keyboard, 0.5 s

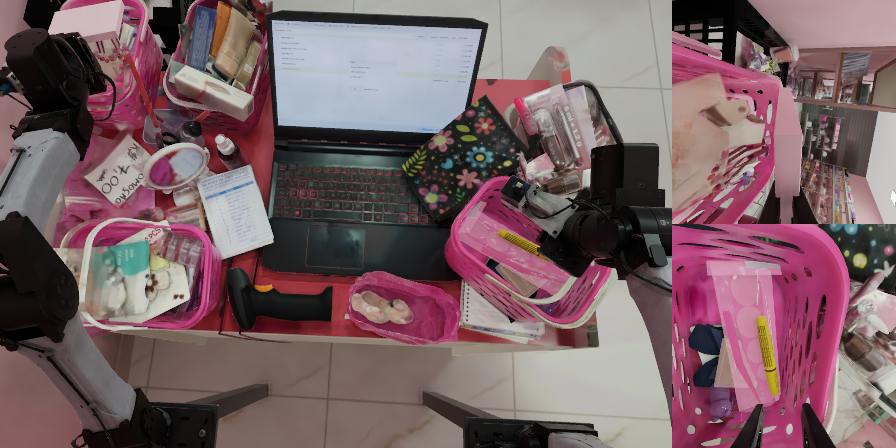R 305 691 184, 1 96 28, 59 -23 78, 29. L -460 673 522, -25 37 90, -7 -93 36, 9. Camera 860, -3 96 28, 100 3 0

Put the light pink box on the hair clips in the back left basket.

R> x1 L> d1 f12 x5
